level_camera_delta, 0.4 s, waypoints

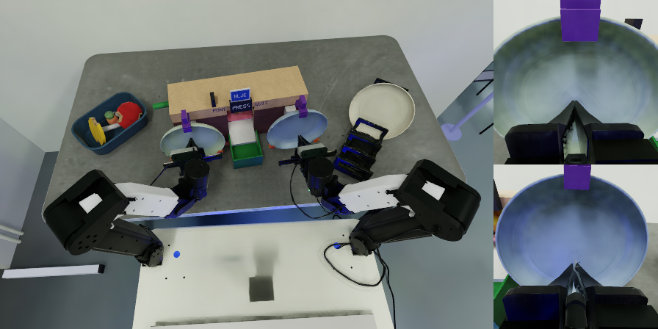R 157 700 462, -18 17 97, 98 -1 18, 0. L -175 699 452, -19 17 97, 98 -1 19, 0. Camera 819, -1 88 47, 100 1 0

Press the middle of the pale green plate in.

R500500500500500500500 L501500513500502500500
